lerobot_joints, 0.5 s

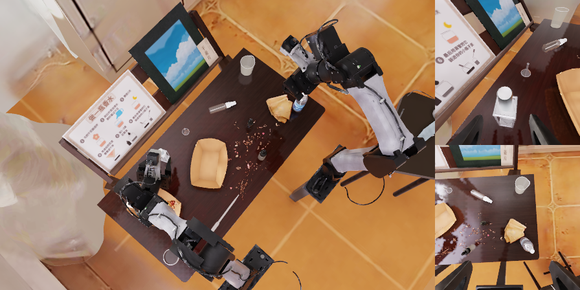R joints -14 76 99 -84 -5 -11, 273 -278 303, 47 -2 -88, -3 -100 1, 92. L joints 5 112 63 3 55 41, 452 135 79, 46 -77 -43, -86 -51 0, 55. Camera 128 215 1230, 18 -20 -96, -75 -67 0
{"right_j1.pos": -13.6, "right_j2.pos": 76.2, "right_j3.pos": 98.9, "right_j4.pos": -84.5, "right_j5.pos": -4.5, "right_j6.pos": -10.6, "right_grip.pos": 100, "left_j1.pos": 5.1, "left_j2.pos": 112.4, "left_j3.pos": 63.0, "left_j4.pos": 3.3, "left_j5.pos": 54.9, "left_j6.pos": 40.9, "left_grip.pos": 60}

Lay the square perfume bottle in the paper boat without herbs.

{"right_j1.pos": -13.6, "right_j2.pos": 76.2, "right_j3.pos": 98.9, "right_j4.pos": -84.5, "right_j5.pos": -4.5, "right_j6.pos": -10.6, "right_grip.pos": 100, "left_j1.pos": 3.5, "left_j2.pos": 115.8, "left_j3.pos": 65.8, "left_j4.pos": 3.5, "left_j5.pos": 54.9, "left_j6.pos": 41.0, "left_grip.pos": 60}
